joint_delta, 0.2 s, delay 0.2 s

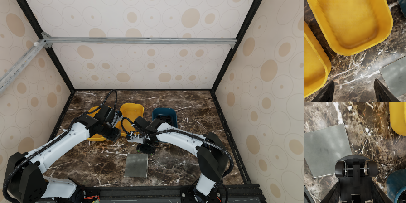R joints 51 98 73 -54 -4 -24, 213 -23 92, 6 20 -98, 97 -26 1, 49. L joints -30 81 63 -50 -1 0, 280 147 133, 33 -18 -92, -49 -87 0, 62. Camera -116 -44 866, 65 -2 -76, -2 -100 2

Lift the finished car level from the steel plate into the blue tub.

R307534602415442226495 L500500500500500500501
